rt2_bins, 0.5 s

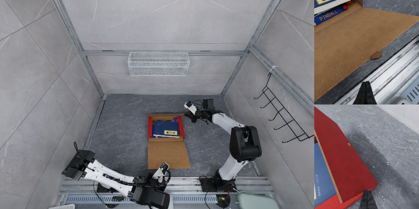R 422 -147 128, 40 71 -58, 86 -51 -3, 0. L 33 29 112, 57 -46 -68, -61 -79 2, 0. Camera -114 64 889, 64 -1 -77, 0 -100 1

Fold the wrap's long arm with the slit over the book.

0 116 129 103 116 137 125 255 128 128 128 128 128 128 255
